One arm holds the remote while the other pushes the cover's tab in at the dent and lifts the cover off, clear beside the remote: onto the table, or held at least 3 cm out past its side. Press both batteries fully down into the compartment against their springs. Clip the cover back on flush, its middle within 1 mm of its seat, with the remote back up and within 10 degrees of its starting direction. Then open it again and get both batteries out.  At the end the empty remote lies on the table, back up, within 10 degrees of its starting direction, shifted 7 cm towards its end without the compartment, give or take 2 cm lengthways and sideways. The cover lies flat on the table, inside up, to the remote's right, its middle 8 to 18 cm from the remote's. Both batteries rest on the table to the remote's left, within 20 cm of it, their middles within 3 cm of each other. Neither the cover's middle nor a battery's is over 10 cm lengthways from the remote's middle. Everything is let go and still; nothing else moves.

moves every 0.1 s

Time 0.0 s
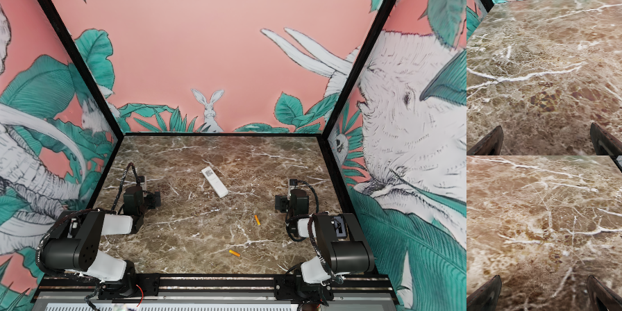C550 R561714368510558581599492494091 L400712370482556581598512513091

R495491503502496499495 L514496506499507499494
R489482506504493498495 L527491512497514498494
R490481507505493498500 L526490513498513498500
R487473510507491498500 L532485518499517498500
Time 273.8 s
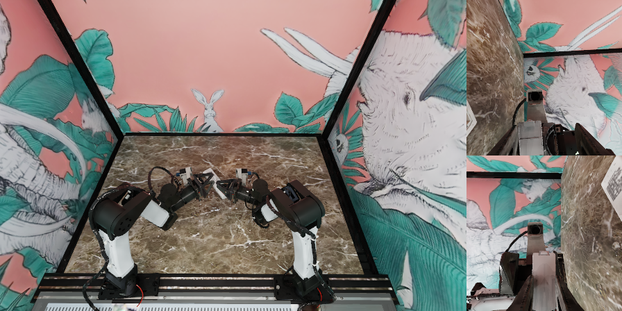C550 R481691369408501540500600499024 L475686373578497563500400496058

L507516506496500503492
L505519502495500504492
L504518500495501504492
L504517500496501504492
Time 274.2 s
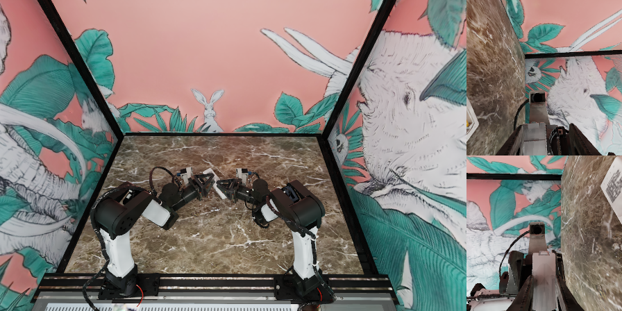C550 R481691370409501541500600499024 L475687373578499563500400497046

L504516500496501503495
L504515500497501503500
L504514500497501503500
L504515500497501503500
L504515500497501503500
L504514500497501503500
L504514500497501503500
L504514500497501503500
L504515500497501503500
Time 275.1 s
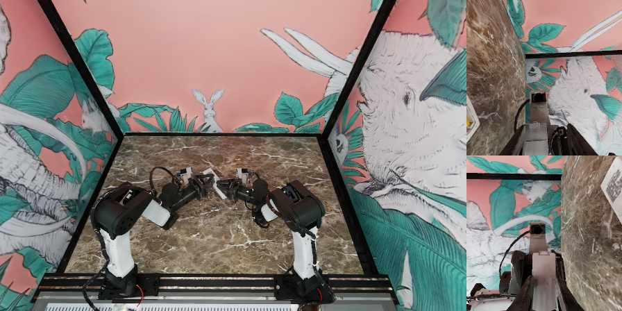C550 R481691370409501541500600499024 L475687374578499563501400497043

L504514500497501503500
L504513500497501503500
L504510500498501503500
L502510501498501502500
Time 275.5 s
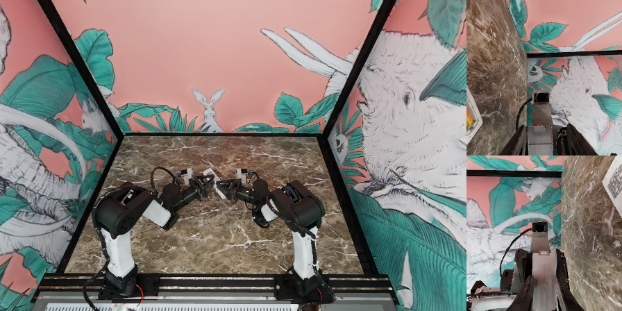C550 R481691369408500539500600499024 L475688373578500563501400498043

R501500502 L502510501498501502500
R501500502 L502509501498501502500
R501500502 L502508501
R501500502 L502508501
R501500502 L502508501
R501500502 L502508501
L502508501
L502508501
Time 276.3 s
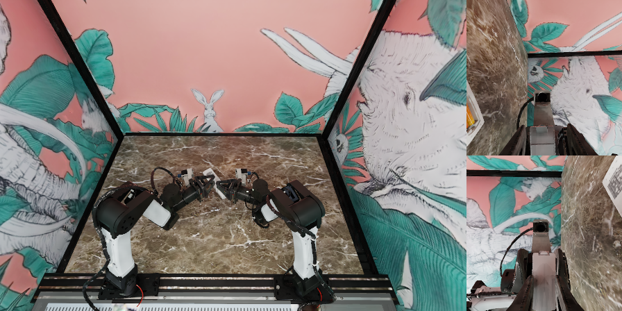C550 R481691369408500539500600499024 L475689373578501563502400499043

L502507501
L501505501
L501502501
hold
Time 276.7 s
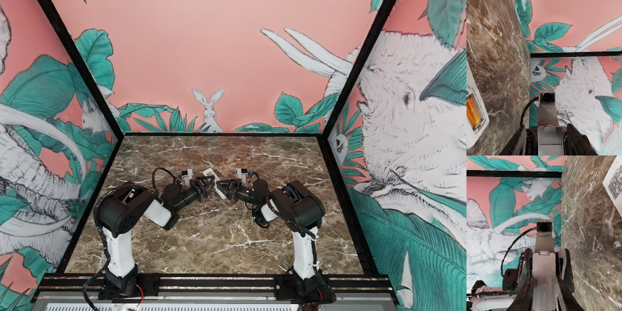C550 R481690369408500539500600499024 L476691373578503563503400501043

hold
hold
hold
L501498500500500500495
L501496500500500500495
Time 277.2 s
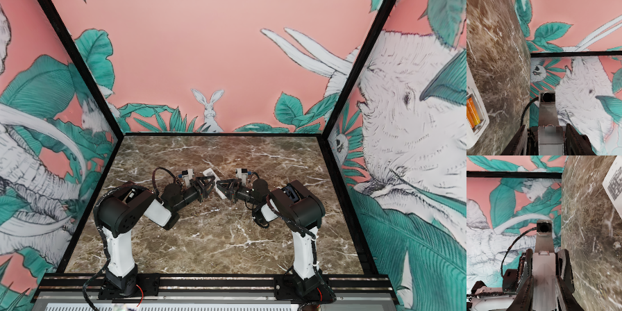C550 R481690369408500540500600499024 L476691374578503563503400501040

L500496500500500500492
L500495500501500500492
L500494500501500500492
L500494499501500500492
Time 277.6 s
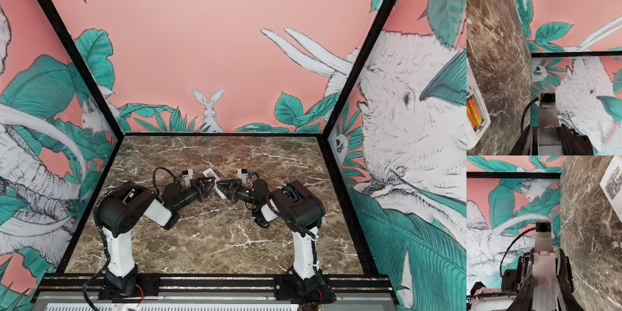C550 R481691369408501540500600498024 L476691374578503563504400501029

L500494499501500500492
L500495499501500500492
R500497499 L500495499501500500492
R500497499 L500495499501500500492
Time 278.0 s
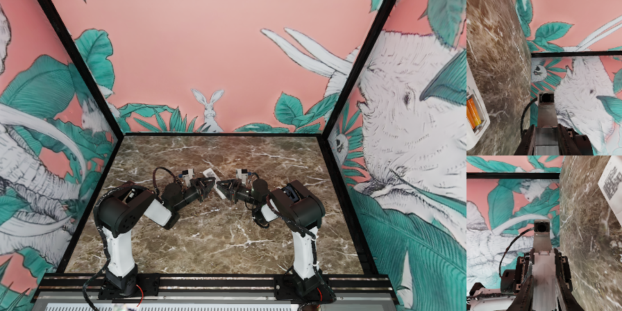C550 R481692369408502540501600497024 L476691374578503563504400501024

R500497499 L500495499501500500495
R500497499 L500495499501500500506
R500497500 L500495499
R500498500 L500495499
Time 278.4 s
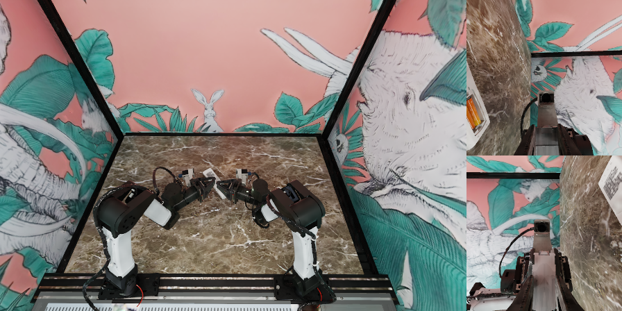C550 R481691369408501540501600498024 L476691374578503563504400500024

R500498500 L500496499
L500497499
L500497499
L500497499
L500497499
L500497499
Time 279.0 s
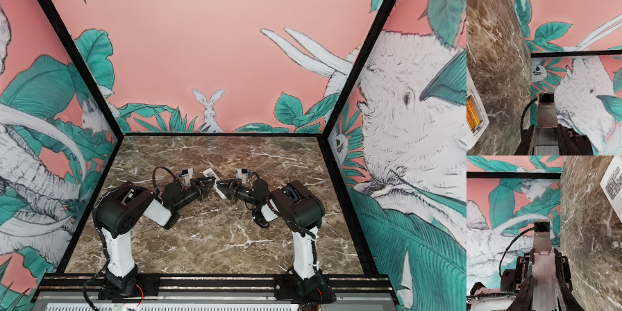C550 R481691369408501540500600498024 L476690374578503563504400500024

L500498499
hold
hold
hold
R500500501500500500521
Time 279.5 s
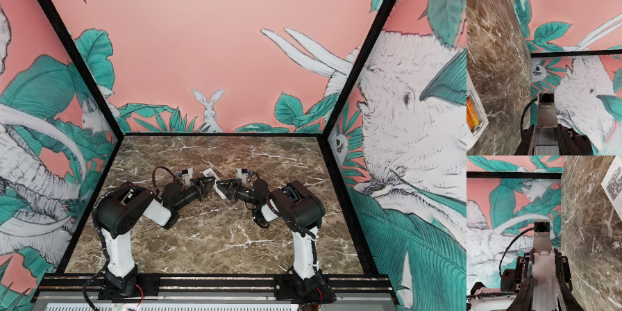C550 R481691369408501540500600499027 L476690374578503563504400500024

R499499501501500501521
R508499497501500501514
R518500493
R528503488 L498498500
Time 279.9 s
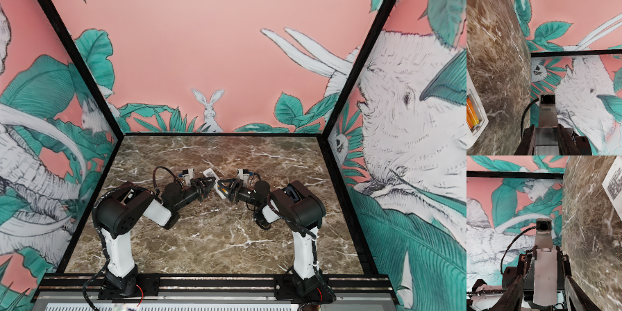C550 R484691368409500541499600500044 L476690374578503562504400500024

R534501486 L498498500
R522497490
R510498492
R501499496
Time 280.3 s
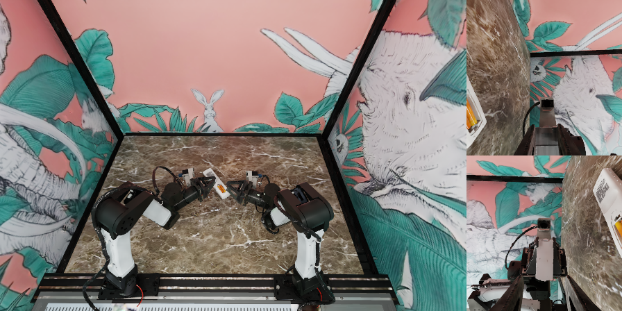C550 R492690366409498542499600501044 L476689373578503562504400500024

R499502496498497500500
R499503497498498499500
R500503497
R500503498
